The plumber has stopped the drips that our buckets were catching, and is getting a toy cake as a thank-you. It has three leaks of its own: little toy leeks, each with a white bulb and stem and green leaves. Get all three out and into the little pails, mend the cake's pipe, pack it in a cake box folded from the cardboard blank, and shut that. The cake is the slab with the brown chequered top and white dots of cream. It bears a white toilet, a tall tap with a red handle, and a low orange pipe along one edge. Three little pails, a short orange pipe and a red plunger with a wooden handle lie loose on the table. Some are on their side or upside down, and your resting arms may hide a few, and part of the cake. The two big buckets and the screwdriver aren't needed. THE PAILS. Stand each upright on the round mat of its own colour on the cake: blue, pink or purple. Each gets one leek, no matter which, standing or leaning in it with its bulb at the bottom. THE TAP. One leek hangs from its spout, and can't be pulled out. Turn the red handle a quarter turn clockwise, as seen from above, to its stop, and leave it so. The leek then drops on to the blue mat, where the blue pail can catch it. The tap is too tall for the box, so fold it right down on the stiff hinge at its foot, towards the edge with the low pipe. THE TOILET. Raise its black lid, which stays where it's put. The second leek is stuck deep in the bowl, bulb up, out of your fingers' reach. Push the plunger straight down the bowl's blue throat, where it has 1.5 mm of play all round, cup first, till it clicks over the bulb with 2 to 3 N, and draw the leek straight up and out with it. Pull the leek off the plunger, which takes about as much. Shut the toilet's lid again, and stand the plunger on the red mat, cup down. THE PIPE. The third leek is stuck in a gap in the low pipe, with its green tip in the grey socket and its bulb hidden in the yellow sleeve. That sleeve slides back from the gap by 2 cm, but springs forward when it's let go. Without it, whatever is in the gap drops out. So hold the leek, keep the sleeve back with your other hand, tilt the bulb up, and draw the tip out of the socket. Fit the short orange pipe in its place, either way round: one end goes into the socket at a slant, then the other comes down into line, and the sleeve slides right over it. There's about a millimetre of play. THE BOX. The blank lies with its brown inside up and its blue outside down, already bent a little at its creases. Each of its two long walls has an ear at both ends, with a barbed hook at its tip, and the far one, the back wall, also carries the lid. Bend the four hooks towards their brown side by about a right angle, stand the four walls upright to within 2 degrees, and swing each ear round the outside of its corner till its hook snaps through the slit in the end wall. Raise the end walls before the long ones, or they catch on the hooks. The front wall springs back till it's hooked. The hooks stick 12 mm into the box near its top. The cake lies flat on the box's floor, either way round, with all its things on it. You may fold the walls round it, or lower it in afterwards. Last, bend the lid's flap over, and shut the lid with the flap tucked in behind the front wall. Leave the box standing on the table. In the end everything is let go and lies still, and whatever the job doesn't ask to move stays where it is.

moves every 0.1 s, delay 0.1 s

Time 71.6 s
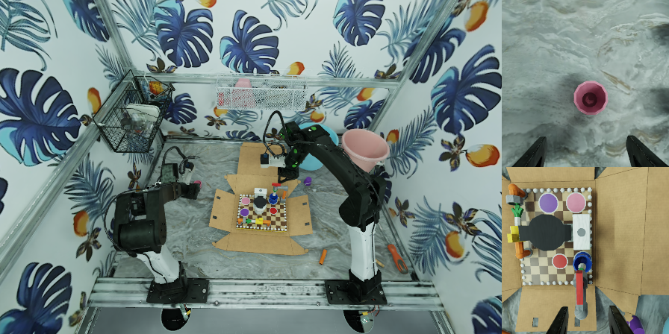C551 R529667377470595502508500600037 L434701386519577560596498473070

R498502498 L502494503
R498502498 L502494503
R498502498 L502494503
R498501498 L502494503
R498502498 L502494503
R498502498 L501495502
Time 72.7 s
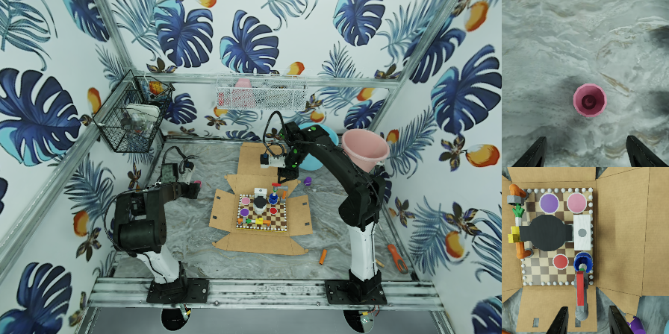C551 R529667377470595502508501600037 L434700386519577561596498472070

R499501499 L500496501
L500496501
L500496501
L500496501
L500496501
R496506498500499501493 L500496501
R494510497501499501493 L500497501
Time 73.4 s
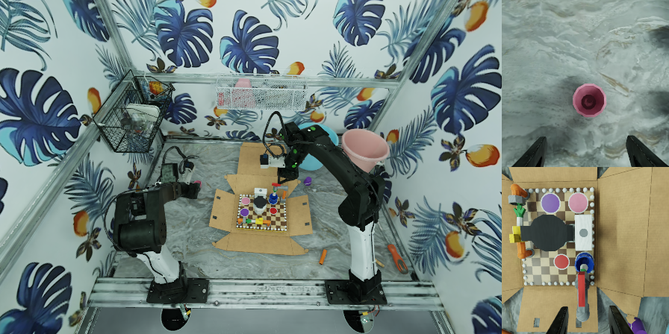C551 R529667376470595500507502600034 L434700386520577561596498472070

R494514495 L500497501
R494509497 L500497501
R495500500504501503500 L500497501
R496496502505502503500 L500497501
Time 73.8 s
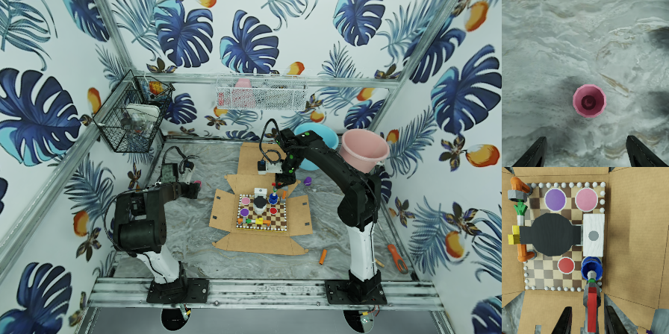C551 R527675374471596497505505600030 L434700386520577561596498472070

R498496501504502503500 L500497501
R497495501504502503500 L500497500
R497494500504502503500 L500497501
R498492500504502503500 L500497500
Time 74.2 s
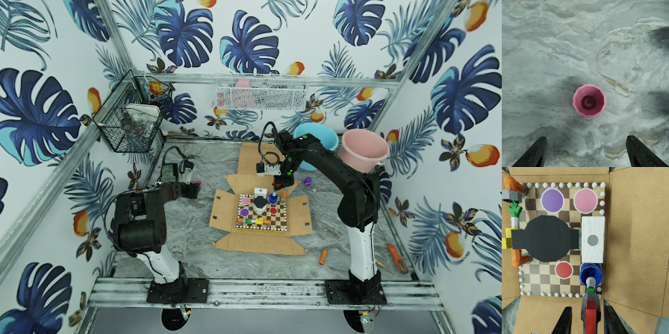C551 R526677374471596497505505600030 L434700386520577561596498472070

R499489500504502502500 L500497501
R500486500504502502500 L500497501
R501486500504502502500 L500497500
R501486500504502502500 L500497501
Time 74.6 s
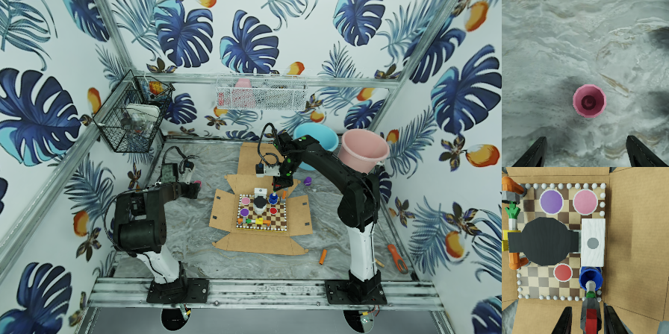C551 R526678374471596497505504600030 L434700386520577561596498472070

R501486500503502502500 L500497500
R501486499503502502500 L500497501
R501487499503502502500 L500497501
R501487499503502502500 L500497500
R501487499503502502500 L500497500
R502487499503502502500 L500497500
R502487499503502502500 L500497501
R501488499503502502500 L500497500
R501492500502502501500 L500498500
R501494499 L500498500
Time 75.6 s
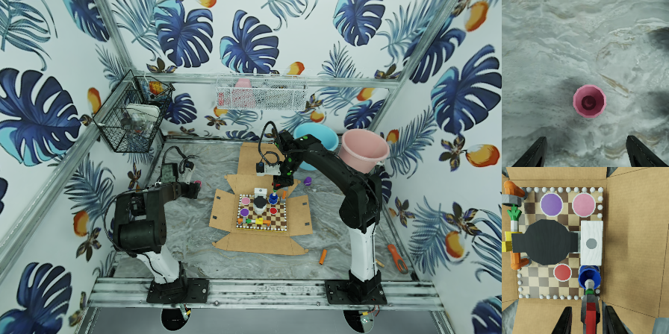C551 R526676374469595499505503600030 L434700386520576562596498472070

R501494499
R501494499
R501494499
R501494499
R501494499
R501495499
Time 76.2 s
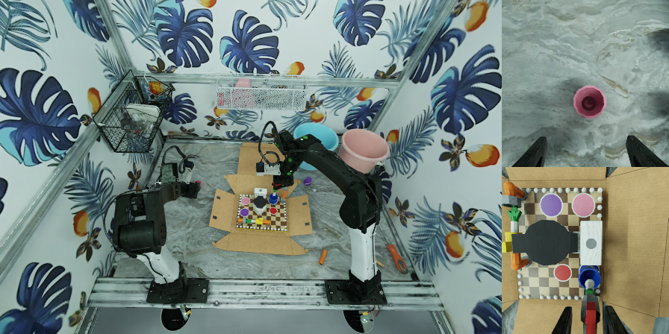C551 R526676374469595499506503600030 L434699387520576562596498472070

R501496500
R501498501
hold
hold
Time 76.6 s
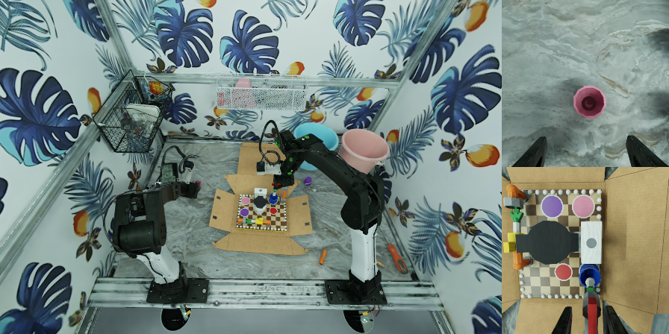C551 R526675374469595500506502600030 L434699387520576562596498472070

R501500501500500500495
R501500501500500500495
R501500501500500500494
R501500501500500500494
R501500501500500500494
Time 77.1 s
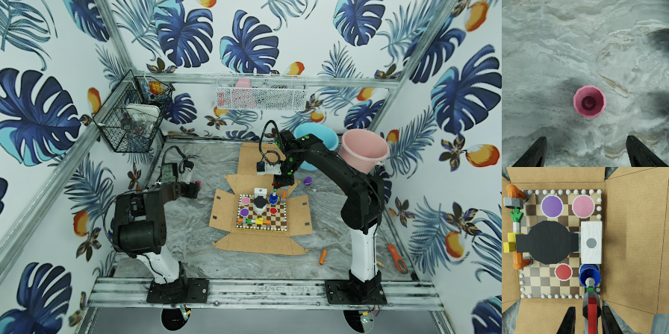C551 R526675374469595500506502600021 L434699386520576562596498472070

R501500501500500500494
R501501501500500500494
R501500501500500500494
R501500501500500500495
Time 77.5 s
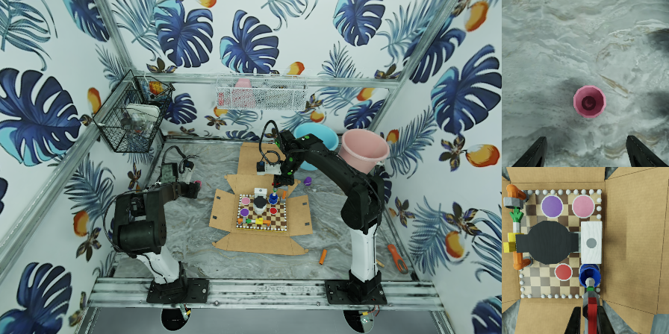C551 R526675374469595500506502600013 L434699386520576562596498472070

R501500501500500500495
R501500501500500500495
R501500501500500500495
R500500500500500500495
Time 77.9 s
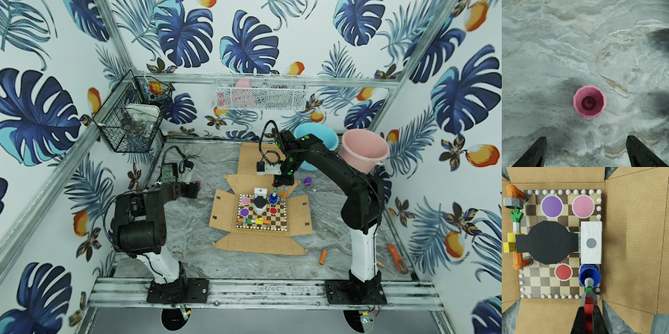C551 R526675374469595500506502600007 L434699386520576562596498472070

R500500500500500500495
R500500500500500500495
R501500501500509500507
R501500501500517500500
R501500501500524500500
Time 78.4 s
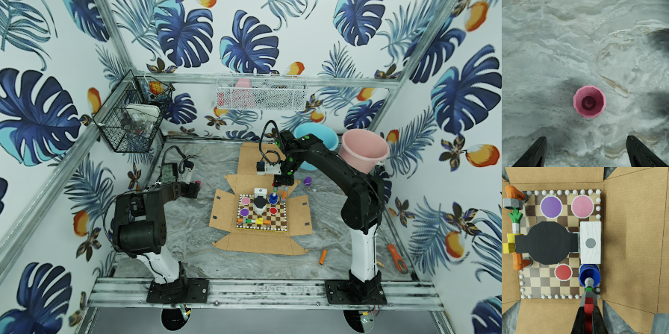C551 R526675374468595501510502600007 L434699386520576562596498472070

R501500501500528500500
R501500502500530499500
R501500501500531499500
R501501501499531499500
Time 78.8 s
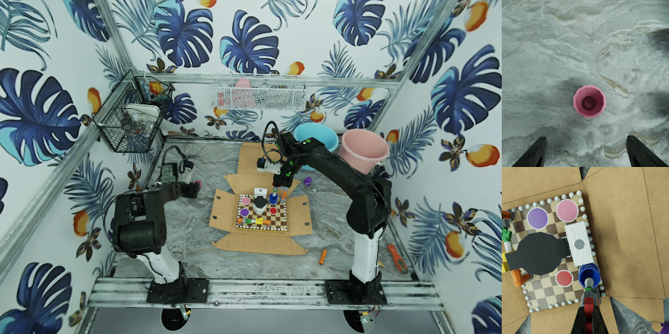C551 R526675375469595510537502593007 L434699386520576562596498472070

R501501500499531499500
R502500500499532499500
R502501499500532499500
R502501499500532499500
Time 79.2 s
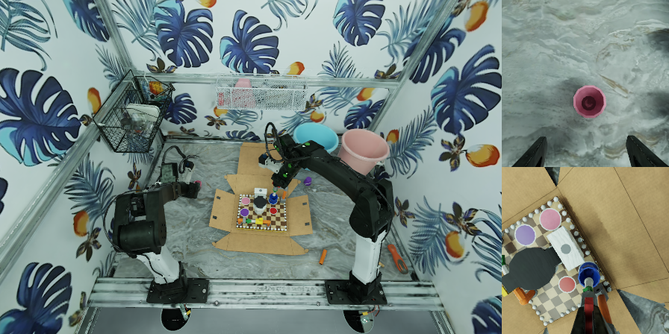C551 R526675375473595517559502581007 L434699386520576562596498472070

R502501499500531499500
R502501499499531499500
R502501499499531499500
R501501498499532499500
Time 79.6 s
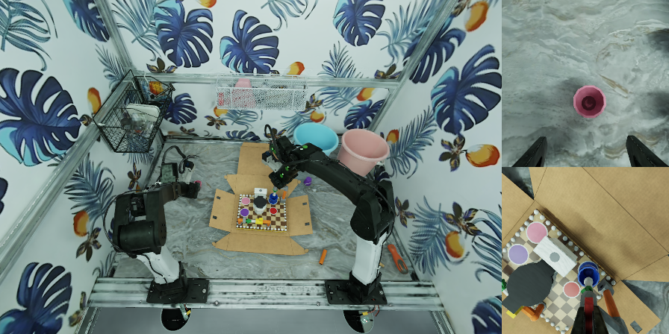C551 R526675375480595524580502560007 L434699386520576562596498472070

R501501498499532499500
R502501498499532499500
R501500499499531499500
R500500500500531499500
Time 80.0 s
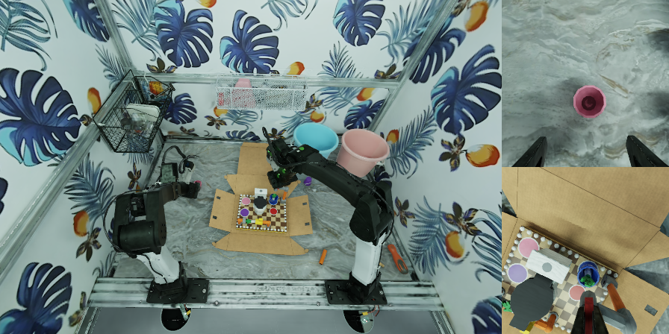C551 R527675374489595528595502531007 L434699386520576562596498472070

R499500503501531499500
R499500503501532499500
R498500503501532500500
R498500503502523500500
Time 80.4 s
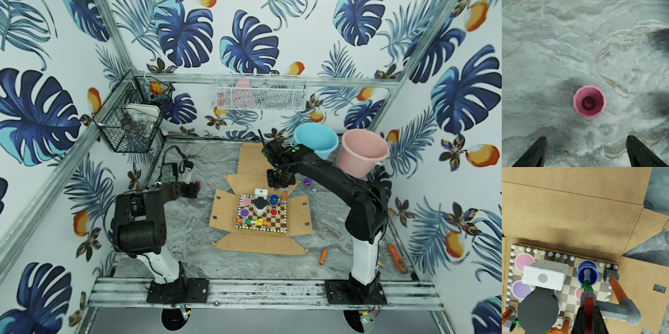C551 R528675374497596529600501506007 L434699386520576562596498472070

R497500503502514500500
R497500503502508499500
R496500504502505499500
R496500504502503499500
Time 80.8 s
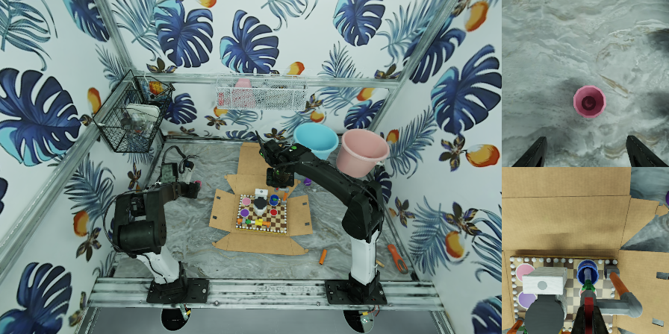C551 R528675374501596528600501491007 L434699386520576562596498472070

R496500504502502499500
R496500504
R496500504
R496500504
R496500504
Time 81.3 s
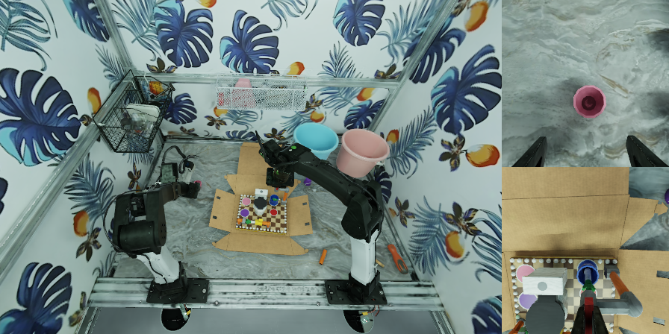C551 R528675374502596528600501490007 L434699386520576562596498472070

R496500503
R497500503
R497500503
R498501503
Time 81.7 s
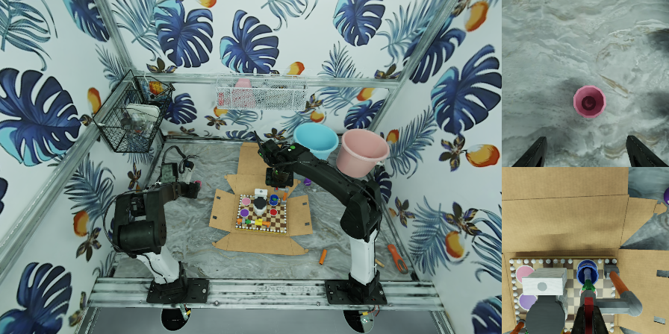C551 R528675374502596529599501490007 L434699386520576562596498472070

R498501503
R498501504
R498501503
R498501503
R498501503
R498501503
R498501503
R498501503
R498501503
R498501503
R498501504
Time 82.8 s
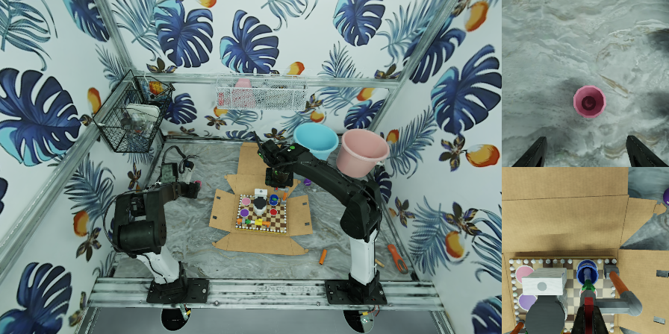C551 R527675374503596529599500490007 L434699386520576562596498472070

R498501503
R498501504
R498501503
R499501504
R499501503
R499501503
R498501493505500500500
R497502483508500499500
R496504474510500499500
R495506469510500500500
R497510467509500500500
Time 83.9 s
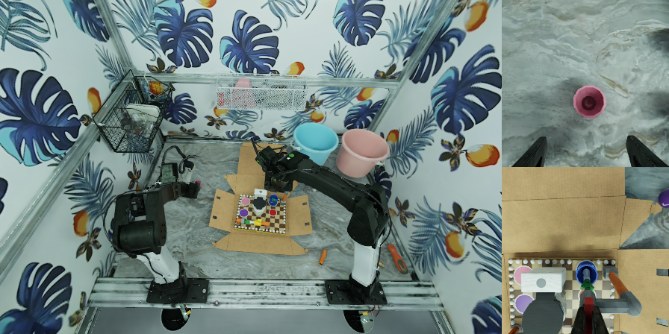C551 R526675369505591541599499490007 L434699386520576562596498472070

R498515466507500500500
R498520466506500500500
R499525465504500500500
R500531465503500500500
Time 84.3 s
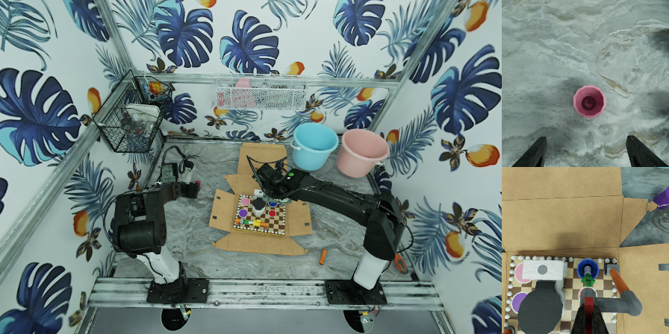C551 R525676361506583555599501489007 L434699386520576562596498472070

R501535466501500500500
R502541468500499500500
R503546469498499499500
R505551472496499498500
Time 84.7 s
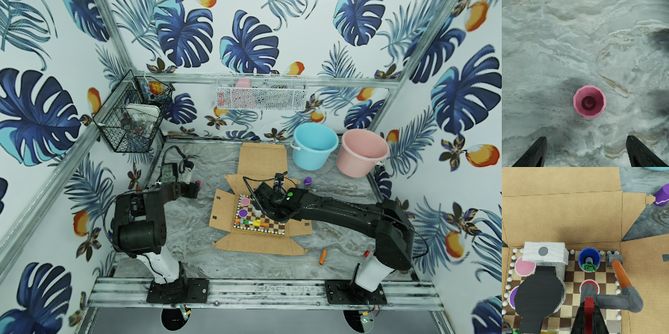C551 R524680355505577564599502489008 L434699386520576562596498472070

R507555475494500498500
R508548482492500498500
R509547486491501499500
R509546489491501499500
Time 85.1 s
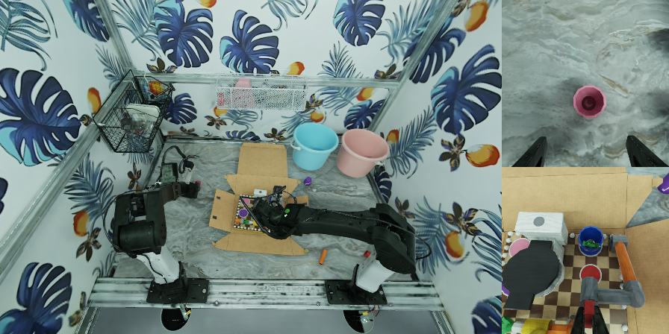C551 R524688349504574567600502492008 L434699386520576562596498472070

R510546490491501499500
R510539491492501499500
R510535493492502499500
R509531494493502499500
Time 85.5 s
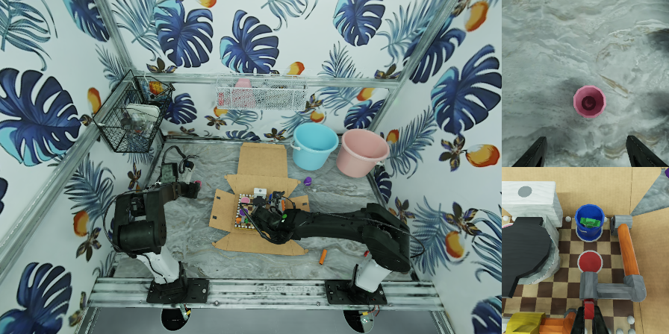C551 R524694347504575566600501492008 L434699386520576562596498472070

R510531495493502499500
R509530495493501500500
R509529495494501500500
R509528495494501500500
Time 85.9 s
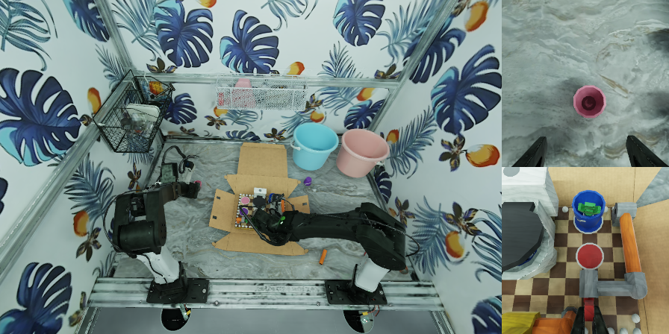C551 R524698347504576564600501492008 L434699386520576562596498472070

R509526496494501499500
R509523496494501499500
R509519496495501499500
R509517496495501500500
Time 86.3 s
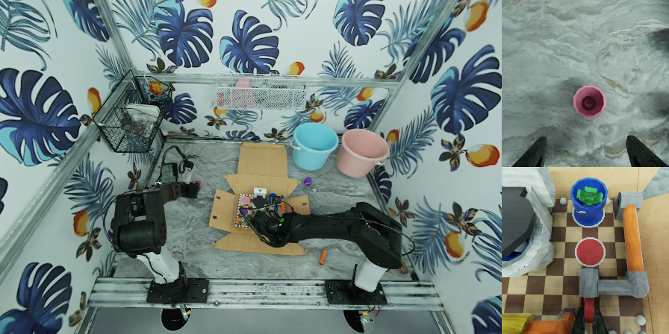C551 R524701346505577564600501492008 L434699386520576562596498472070

R510515497495501500500
R510515497495501500500
R510515497495501500500
R509515497495501500500
R510516497495501500500
R507511497495501500514 L505508512500500500495
R504507498495501500505 L510516523500500500495
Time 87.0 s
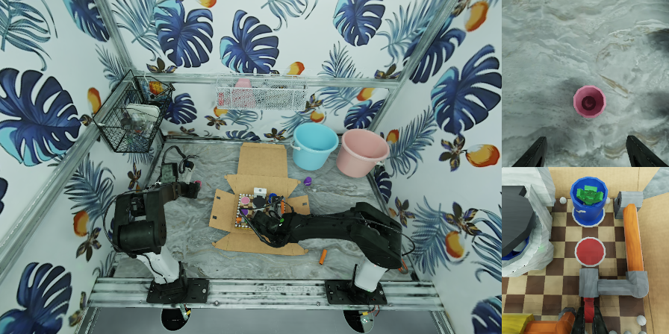C551 R524701346504577564600501492012 L434699387520576562596498472069

R504505499495501499500 L511519527500500500490
R502497498496501499500 L510522529501500500491
R503490497497501498500 L507520528502499501494
R503482495498501498500 L503513524503498501500
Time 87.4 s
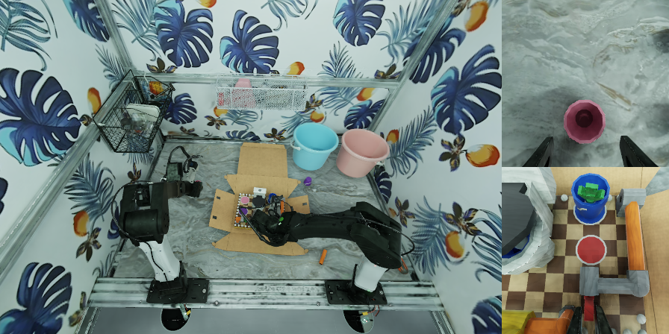C551 R523700346504579562600502491012 L437706392521577560596496471058

R504476493 L501507518503498501500
R505479493 L500502512503499501500
R506477493 L499500511
R509480494 L499502509
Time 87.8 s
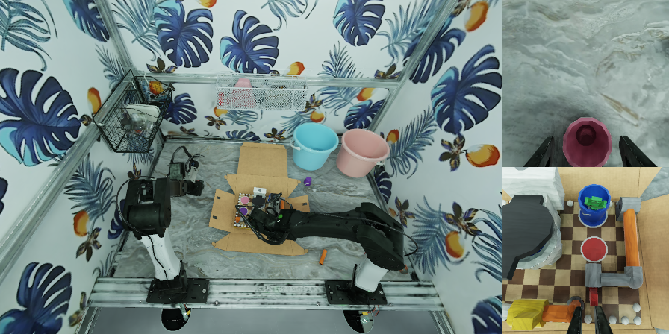C551 R521694345504579561600502491012 L438708395521576562596496472058

R511482494498501497500 L500503508
R511484494498501497500 L500503508
R511485495499501498500 L500503507
R511487495 L499503507
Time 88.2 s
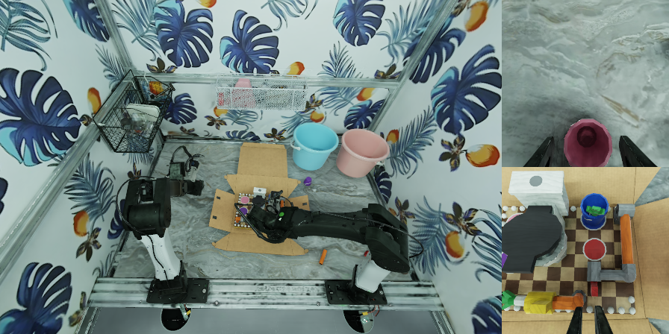C551 R521690343504579561600502491012 L438708395521576562596496472058

R510487495 L500503507
R509487496 L500503507
R509487496 L500503507
R510490497 L500503507
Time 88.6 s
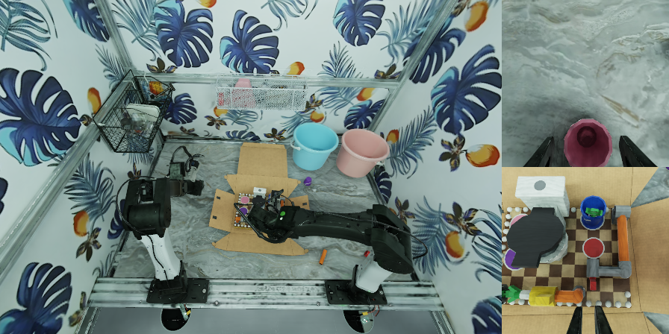C551 R521687342504579561600502491012 L438708395521576562596496472058

R510492498 L500503507
R510494499 L499503506
R509495499 L500503504
R509495499 L500501502
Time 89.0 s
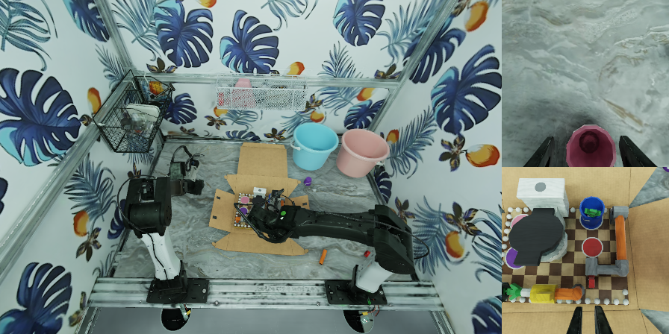C551 R521687342504579561600502491012 L438708396520576562596497472057

R509495500
R509495500
R508495500
R508495500
R509495500
R509495500
R508495500
